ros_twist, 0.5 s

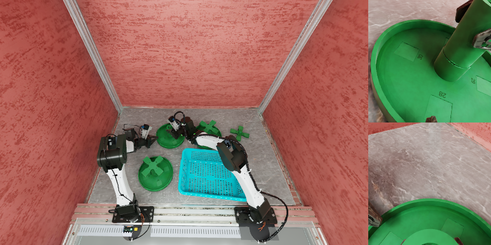R 482 154 85, 47 79 -39, 86 -50 2, 40. L 443 243 34, 53 -77 -36, -69 -64 34, 1. Camera -110 55 878, 63 0 -77, 0 -100 0

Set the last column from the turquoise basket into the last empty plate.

right_twist: {linear: {x: -0.001, y: 0.000, z: -0.001}, angular: {x: 0.00, y: 0.01, z: 0.00}}
right_gripper: {position: 0.068}
left_twist: {linear: {x: 0.000, y: 0.000, z: 0.000}, angular: {x: -0.01, y: 0.00, z: 0.00}}
left_gripper: {position: 0.002}
